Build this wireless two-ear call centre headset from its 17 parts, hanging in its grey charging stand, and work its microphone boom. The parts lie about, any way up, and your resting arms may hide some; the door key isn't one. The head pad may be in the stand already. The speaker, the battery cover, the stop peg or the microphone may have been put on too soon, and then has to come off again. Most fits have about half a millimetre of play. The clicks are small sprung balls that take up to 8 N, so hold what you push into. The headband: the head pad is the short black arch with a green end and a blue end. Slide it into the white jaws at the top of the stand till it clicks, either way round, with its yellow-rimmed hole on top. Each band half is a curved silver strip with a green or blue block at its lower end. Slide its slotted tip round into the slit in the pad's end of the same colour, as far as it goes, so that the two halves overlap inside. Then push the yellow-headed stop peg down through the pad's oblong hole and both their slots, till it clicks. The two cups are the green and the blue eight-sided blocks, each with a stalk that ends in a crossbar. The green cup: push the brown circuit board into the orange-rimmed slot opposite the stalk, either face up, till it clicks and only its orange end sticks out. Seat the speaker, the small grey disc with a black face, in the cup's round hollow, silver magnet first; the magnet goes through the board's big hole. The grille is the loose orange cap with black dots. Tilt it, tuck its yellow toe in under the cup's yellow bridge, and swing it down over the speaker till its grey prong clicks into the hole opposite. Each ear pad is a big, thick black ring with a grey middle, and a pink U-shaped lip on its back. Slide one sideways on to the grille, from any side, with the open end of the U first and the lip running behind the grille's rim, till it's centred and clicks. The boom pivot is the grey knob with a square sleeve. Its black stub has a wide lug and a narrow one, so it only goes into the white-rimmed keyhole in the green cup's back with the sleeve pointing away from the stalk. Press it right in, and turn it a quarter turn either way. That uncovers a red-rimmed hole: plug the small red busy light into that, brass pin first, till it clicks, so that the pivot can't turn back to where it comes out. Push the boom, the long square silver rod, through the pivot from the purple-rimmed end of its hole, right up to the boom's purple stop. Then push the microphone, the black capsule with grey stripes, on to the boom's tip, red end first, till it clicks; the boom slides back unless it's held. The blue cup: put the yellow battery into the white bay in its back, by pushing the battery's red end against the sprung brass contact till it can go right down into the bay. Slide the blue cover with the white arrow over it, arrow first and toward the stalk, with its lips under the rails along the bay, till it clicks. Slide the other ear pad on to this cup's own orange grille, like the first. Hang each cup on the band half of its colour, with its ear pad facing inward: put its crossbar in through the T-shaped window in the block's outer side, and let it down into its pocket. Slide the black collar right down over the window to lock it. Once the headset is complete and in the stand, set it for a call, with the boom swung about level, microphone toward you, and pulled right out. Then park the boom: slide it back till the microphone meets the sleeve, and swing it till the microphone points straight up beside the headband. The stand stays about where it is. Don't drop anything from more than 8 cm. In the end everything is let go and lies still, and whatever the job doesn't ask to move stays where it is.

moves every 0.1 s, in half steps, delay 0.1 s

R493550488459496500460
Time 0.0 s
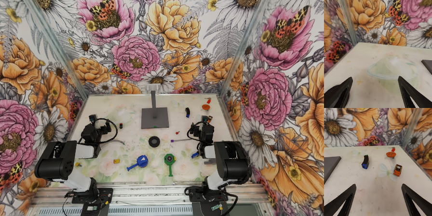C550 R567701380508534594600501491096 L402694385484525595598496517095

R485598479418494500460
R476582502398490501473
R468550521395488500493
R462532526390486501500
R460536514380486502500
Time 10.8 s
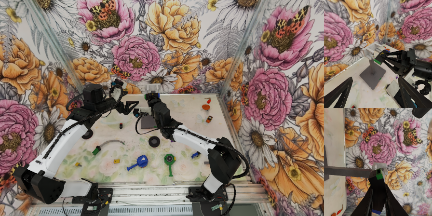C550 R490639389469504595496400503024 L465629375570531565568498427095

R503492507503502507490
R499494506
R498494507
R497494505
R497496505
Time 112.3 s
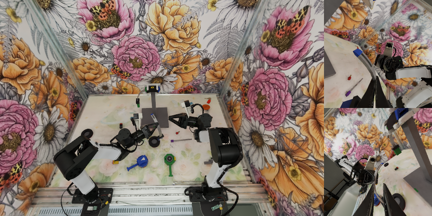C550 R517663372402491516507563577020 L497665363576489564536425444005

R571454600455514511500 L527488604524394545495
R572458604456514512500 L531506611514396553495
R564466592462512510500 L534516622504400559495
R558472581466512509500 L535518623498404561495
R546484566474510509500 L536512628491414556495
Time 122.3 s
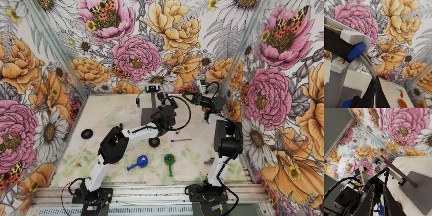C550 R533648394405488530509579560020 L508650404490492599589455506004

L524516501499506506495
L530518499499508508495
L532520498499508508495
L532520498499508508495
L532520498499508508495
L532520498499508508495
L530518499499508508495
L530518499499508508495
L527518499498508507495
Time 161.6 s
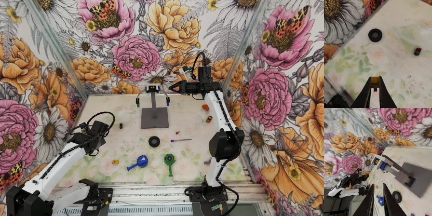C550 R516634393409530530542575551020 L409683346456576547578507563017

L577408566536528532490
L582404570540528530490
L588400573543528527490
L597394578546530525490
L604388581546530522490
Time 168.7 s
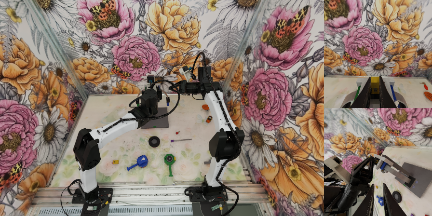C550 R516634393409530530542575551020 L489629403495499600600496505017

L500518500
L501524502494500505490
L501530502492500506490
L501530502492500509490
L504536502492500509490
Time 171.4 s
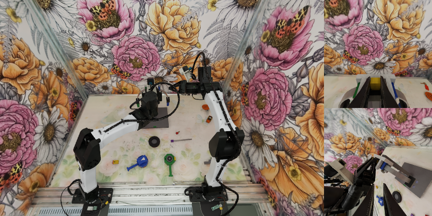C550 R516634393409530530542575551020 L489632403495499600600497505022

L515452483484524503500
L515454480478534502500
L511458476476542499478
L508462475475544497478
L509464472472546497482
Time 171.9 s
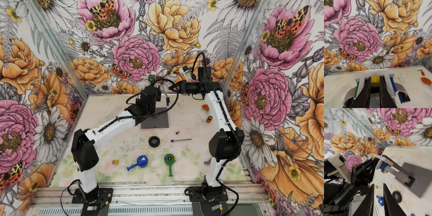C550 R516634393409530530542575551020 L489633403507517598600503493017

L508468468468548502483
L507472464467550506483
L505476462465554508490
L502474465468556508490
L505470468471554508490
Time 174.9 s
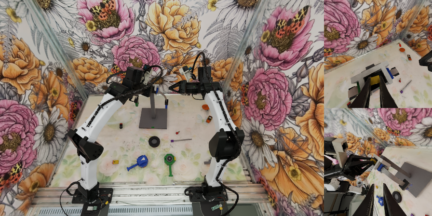C550 R516634393409530530542575551020 L487633401539555574589499454019

L478510502496458501490
L477512500496452501490
L472516500494446502490
L469534500489444506490
L473580504478444510490
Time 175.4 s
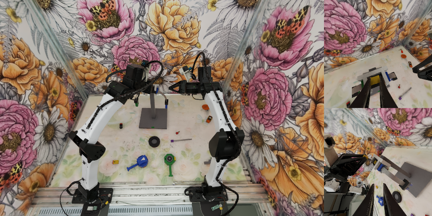C550 R516634393409530530542575551020 L486619399532544584594496466019

L480618514470444517490
L489632522467446516490
L492626519471448515490
L493618513471454515490
L489616506475462517490
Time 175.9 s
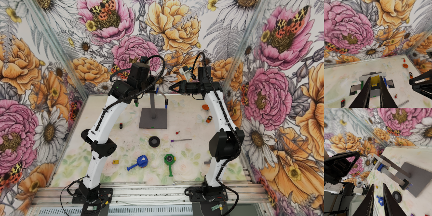C550 R516634393409530530542575551020 L487619400519542589598491483019

L489610509475468517490
L489608512477472519490
L490610513475476520490
L493610513475478520490
L494610512475478520490
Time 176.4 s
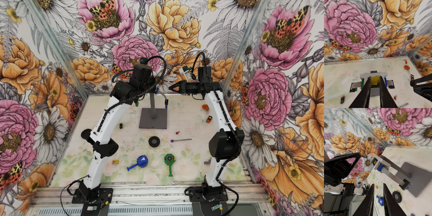C550 R516634393409530530542575551020 L486619400515542589599491487019

L494608512475478520490
L493600511477480519490
L489576506481484515490
L486538501491488508490
L487532497491494508490
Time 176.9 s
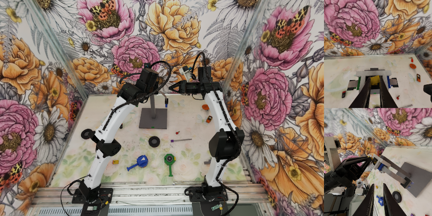C550 R516634393409530530542575551020 L487629402507548587600494496019

L492532496489498509490
L493530495490500510490
L495528497490502510490
L495528497490502510490
L483514483489500506490
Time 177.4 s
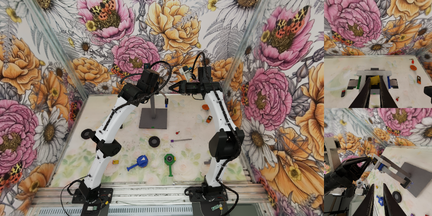C550 R516634393409530530542575551020 L487629402505548588600493498019

L483516483491500508490
L482518481495502507490
L475506472491500508490
L475504472491502508490
L476506473491502508490
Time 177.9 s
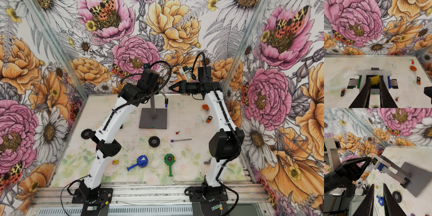C550 R516634393409530530542575551020 L486629401504549587600494499019

L482502478494504505490
L482502478494504505490
L482502478494504505490
L484502480492504506490
L484502480491504508490
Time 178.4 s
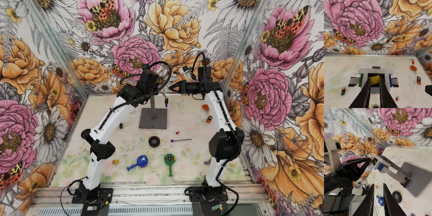C550 R516634393409530530542575551020 L486629401504548588600492500019

L484502480491504508490
L484502480491504508490
L486506483491504508490
L487504484492504506490
L491504489494504505490
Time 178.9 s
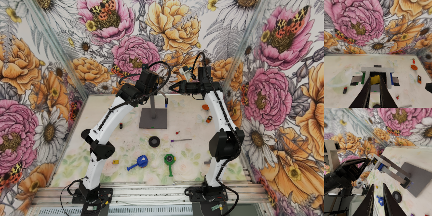C550 R516634393409530530542575551020 L484629399503549587600494500019

L494504492495504504490
L495504494495504504490
L496504495
hold
hold
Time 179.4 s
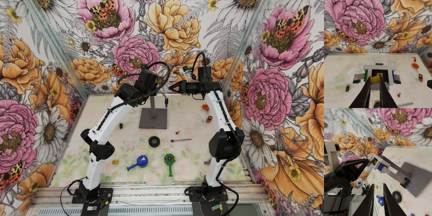C550 R516634393409530530542575551020 L484629398503550586600495500019

hold
L499498498502508499490
L499492498505514493490
L504488502506518495490
L514482514506518495490
L527456530518520488490
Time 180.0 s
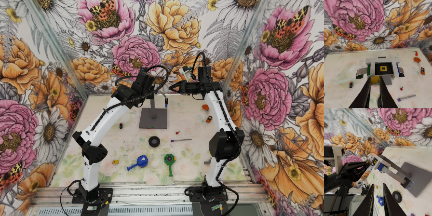C550 R516634393409530530542575551020 L481633395506556583600500493019

L529456533518520488490
L529456533520516486490
L529458533520516486490
L533456535521518485490
L533456535521516485490
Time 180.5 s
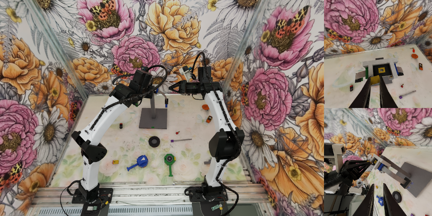C550 R516634393409530530542575551020 L483632397513556581599500483019

L533456535521516485490
L535456534522516482490
L533456535521514481490
L533456535522510480490
L533456535522506480490
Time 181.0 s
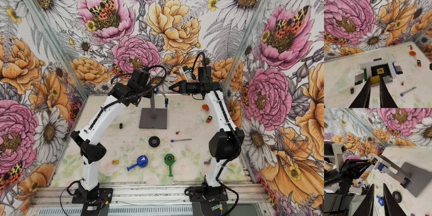C550 R516634393409530530542575551020 L483633397518557580597502477019

L533456535522506480490
L532456533522504480490
L532456533522504480490
L532456533522504480490
L532456533522504480490
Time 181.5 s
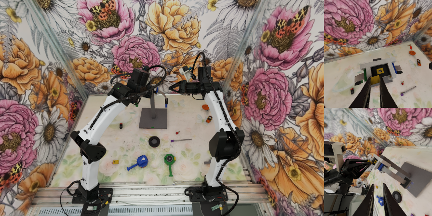C550 R516634393409530530542575551020 L483633397519557580597502476019

L530456534522502480490
L522454534522500482490
L521454535523498484490
L519454533523498484490
L519454533523498484490
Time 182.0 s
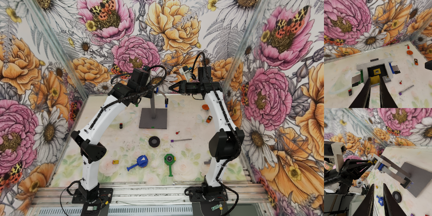C550 R516634393409530530542575551020 L485633397522557579596500474019

L519454533523498484490
L516454533523496484490
L514450533524496485490
L514450533524496485490
L509450526526496484490
L506450521526496484490
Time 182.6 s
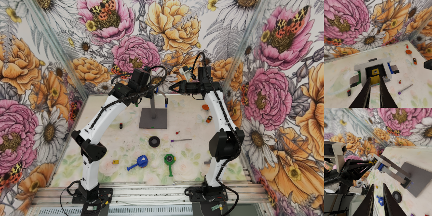C550 R516634393409530530542575551020 L486634397524558578596499472019

L503442516527494483490
L497434513529494482490
L496424511529494479490
L496414511531494478490
L496404511532494476490
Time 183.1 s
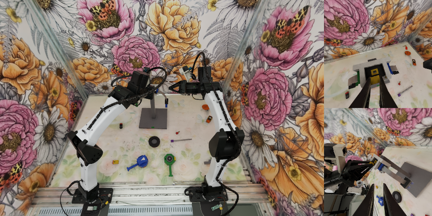C550 R516634393409530530542575551020 L486634397525555580596497472019

L496396511535494474490
L497390513537494473490
L496386514537494473490
L496386514537494473490
L497386513537494473490
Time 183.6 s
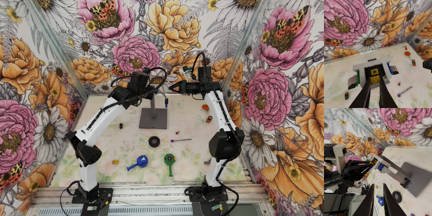C550 R516634393409530530542575551020 L486634397525554580596497472019

L496386514537494473490
L497386513537494473490
L496386514537494473490
L496386514537494473490
L497386513535494474490
L496386514535494474490
L496386514537494473490
L497388513535494474490
L496394514534494475490
L497418515528494480490
L500456510517496489490
L510492500
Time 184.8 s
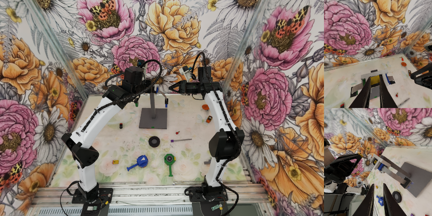C550 R516634393409530530542575551020 L484617400528535590596489475019

L512514496495504504490
L512524493491504505490
L509524495491504505490
L507526497491504505490
L506526498492504506490
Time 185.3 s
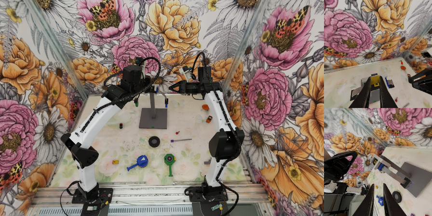C550 R516634393409530530542575551020 L484617400527535590596489475019

L507522499494504505490
L507518499
L507514502
L507510502
L505508503
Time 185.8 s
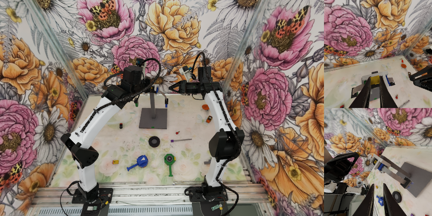C550 R516634393409530530542575551020 L484619399527538589596490475019

L504504502
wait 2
L500496500
L500496500
L501504502498500501490
L504510505495500504490
L508518507492500506490
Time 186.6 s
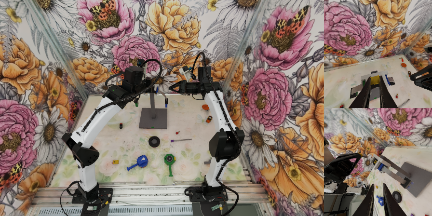C550 R516634393409530530542575551020 L485620400527538588596490474019

L508526507489500509490
L505530503489500509490
L503530500489500509490
L500528500489500509490
L500520500491500505490
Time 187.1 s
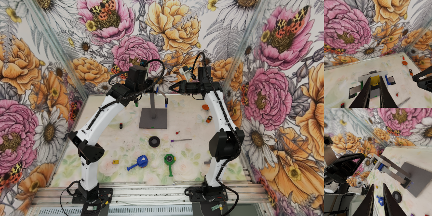C550 R516634393409530530542575551020 L487623401526544586596493474019

L500518500493500503490
L499518498494500505490
L500516500495500504490
L500514500
L500514500
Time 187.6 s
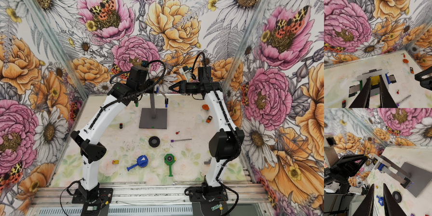C550 R516634393409530530542575551020 L487625401526546585596494474019

L500514500497500503490
L500514500
L500508500
L498508501
L498508501
L500508500
L500508500
L498508501
L498508501
L498506501
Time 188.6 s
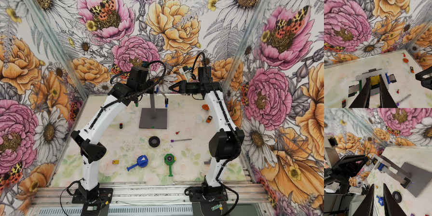C550 R516634393409530530542575551020 L487626401526547584596494474018

L500504500
hold
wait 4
L497502500
L497502500498500501490
L497500500
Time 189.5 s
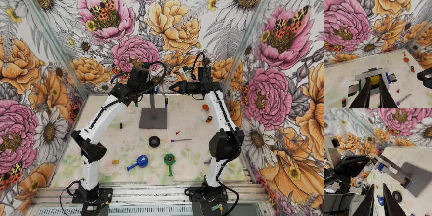C550 R516634393409530530542575551020 L487629401525549583596495474018

L497492497
L499492498
L499492498500500500490
L499492498
L497492497
L497492500
L500492500
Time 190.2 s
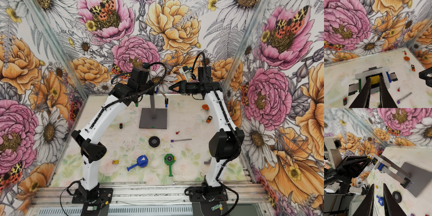C550 R516634393409530530542575551020 L487629401525550583596495474018

L500492500
L500494500
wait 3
L501504502
L501506502
L501508502
L501510502498498501490
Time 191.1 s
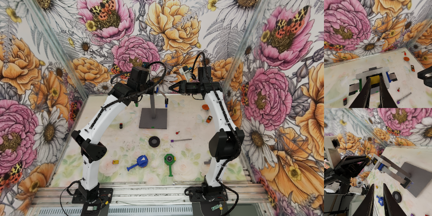C550 R516634393409530530542575551020 L487628401525550583596495474018

L501508502
L498504501
L497508503498498501490
L498514504
L498518504497498503490
L500522503
L500522503495498504490
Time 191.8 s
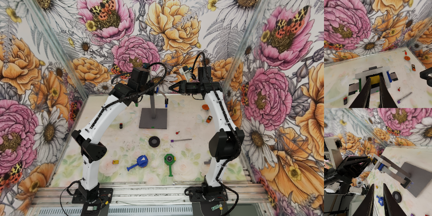C550 R516634393409530530542575551020 L487629401524550583597496474018

L500526503495500504490
L500526503495500504490
L501526502495500504490
L501526502495500504490
L501526502494500502490
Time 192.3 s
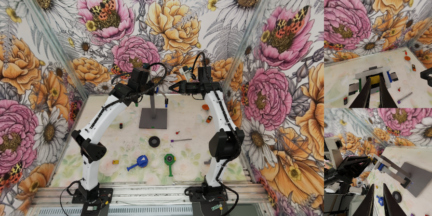C550 R516634393409530530542575551020 L487629401524550583597496474018

L501526502494500502490
L501526502493500503490
L501524502494500505490
L501524502494500505490
L501524502494500505490
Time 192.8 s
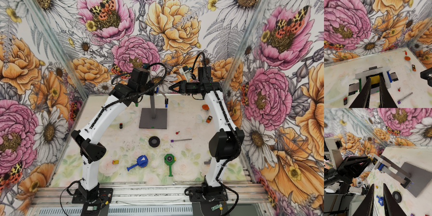C550 R516634393409530530542575551020 L487629401524550583597496474018

L501524502494500505490
L501520502495500504490
hold
L499488498
L499488498
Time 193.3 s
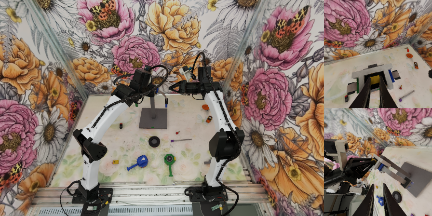C550 R516634393409530530542575551020 L487634401523554581597498474018

L500492500503500497514
L500496500502500499506
L500496500
L494496502
R509512508533502481518 L490486475497502503500
R517522515565504463518 L483478450497504505500
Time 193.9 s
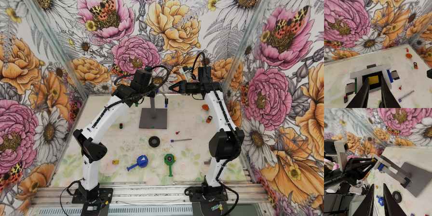C550 R516636394411532532545571554033 L488634401523554581596498474024

R526540507585506446509 L477500411486514514500
R529540492596506438500 L469522379476524525500
R532532482601504434500 L470554362467534532500
R533528484603504430500 L475572368466538535500
R534530488600504427500 L476578375465540533500
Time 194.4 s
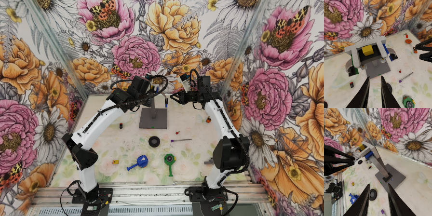C550 R521647391423542549561525575037 L484645383524570567592507460024

R536536491598504424500 L477576380467540532500
R538536493594506422500 L478570381469540528539
R539534491592508420500 L478568381467540526539
R541530490588510418500 L478566381469538525521
R544526490587510417500 L479566385468538524500
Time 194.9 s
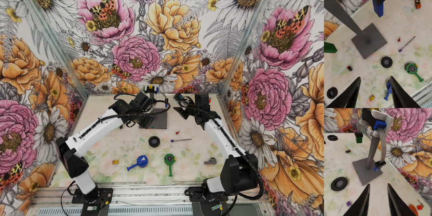C550 R527660384444545570557459572037 L481666361518590540577513437063

R546522491583514415500 L481570384468538524500
R548520489582518413500 L481572387466536522500
R548518487578522411500 L482572389466534522500
R550514483576524413500 L482572389466534522500
R549518478569526416500 L489562406471528518500
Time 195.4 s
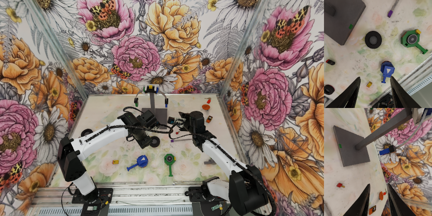C550 R532672377468536587521413544037 L478687339506599513558507419063

R547522475561528420500 L492558424476524515500
R538526474549526430500 L491548451483514511500
R532528476541524439500 L488548466488508510500
R525534480525518454500 L491526482494504505500
R518540481514512466500 L495508491
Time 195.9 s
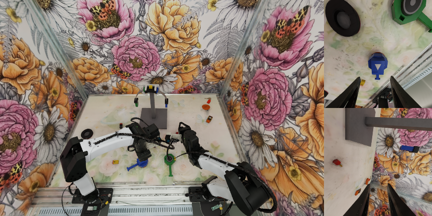C550 R534685369488527595480405524037 L476699328497600501549502413063

R514514491511508481500 L502494496
R512496498511508491500 L502490496
R511486501512506498500 L500490497
R508488501508506501500 L499490496
R507494499506504501500 L499490496
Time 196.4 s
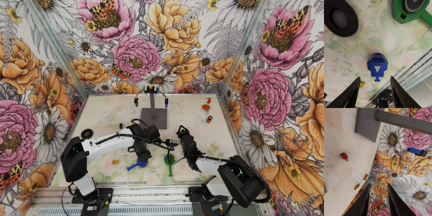C550 R535687368492524597473406521037 L476700328498600501549502413063

R506498498 L499490496
R506500498 L497490497
R503500497 L497490497
L499490498
L500490500
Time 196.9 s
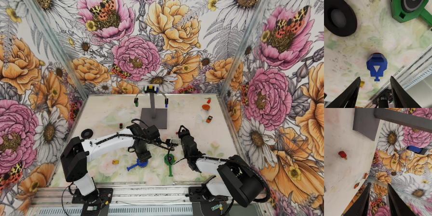C550 R535687367493523597473406520037 L476700327498600501549502413063

L501490502
L501490502
L504492502
L504496502
hold
